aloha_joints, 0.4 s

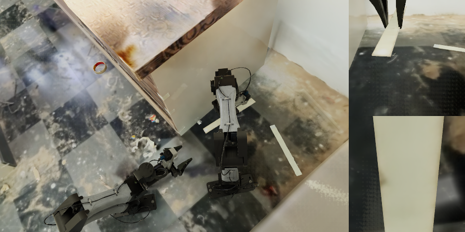R joints -11 92 81 -82 0 58, 264 -267 152, -5 1 -100, -93 -36 4, 25. L joints -64 53 8 37 0 0, 138 -65 161, 43 -89 -15, -90 -44 1, 67. Camera -169 -163 1107, 46 10 -88, -16 -97 -20
[-1.121, 0.933, 0.136, 0.651, -0.003, -0.007, 0.73, -0.186, 1.606, 1.414, -1.432, -0.001, 1.020, 0.27]

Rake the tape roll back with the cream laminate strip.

[-1.121, 0.933, 0.136, 0.651, -0.003, -0.007, 0.72, 0.001, 1.416, 1.390, -1.555, -0.006, 1.155, 0.00]
